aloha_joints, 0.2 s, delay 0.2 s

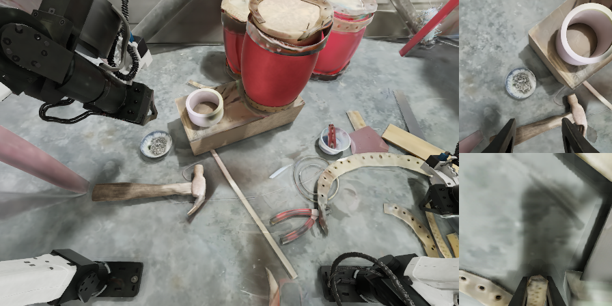R joints -51 100 56 -47 0 -51, 177 -524 15, -1 1 -100, 1 -100 -1, 19. L joints -22 86 86 -67 -3 -6, 322 191 225, 39 -10 -92, -26 -96 -1, 48. Camera 55 0 562, 45 1 -89, 2 -100 -1
[-0.382, 1.508, 1.503, -1.162, -0.052, -0.101, 0.51, -0.885, 1.738, 0.972, -0.825, 0.000, -0.885, 0.20]

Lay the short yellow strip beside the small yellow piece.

[-0.382, 1.508, 1.503, -1.162, -0.052, -0.101, 0.51, -0.887, 1.735, 0.968, -0.810, -0.001, -0.888, 0.36]
